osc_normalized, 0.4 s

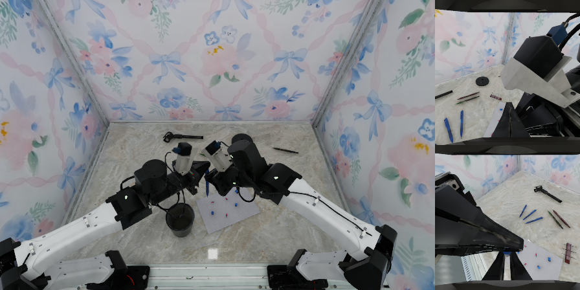R 234 -2 285, 36 70 -61, 79 -58 -21, 9. L 251 4 326, 62 -77 -16, -74 -64 21, 0. Camera -126 -18 888, 63 -1 -78, -1 -100 1

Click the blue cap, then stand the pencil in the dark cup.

[-0.001, 0.005, -0.021, -0.023, 0.018, 0.006, 1.00, 0.085, 0.196, 0.033, 0.096, 0.084, 0.045, 1.00]
